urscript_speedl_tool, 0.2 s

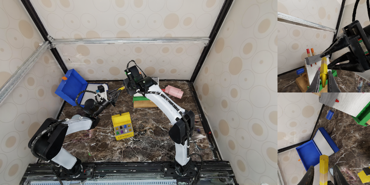R -73 596 545, -41 68 61, 39 73 -56, 34. L -126 600 510, 69 -23 69, 66 -18 -73, 13. Camera 897, 0 77 64, 100 0 0

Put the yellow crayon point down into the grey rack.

speedl(in_tool([-0.002, 0.000, 0.029, 0.00, 0.00, 0.00]), a=5) # right
rq_move(162) # right
speedl(in_tool([0.000, 0.000, 0.000, 0.00, 0.00, 0.00]), a=5) # left
rq_move(255) # left
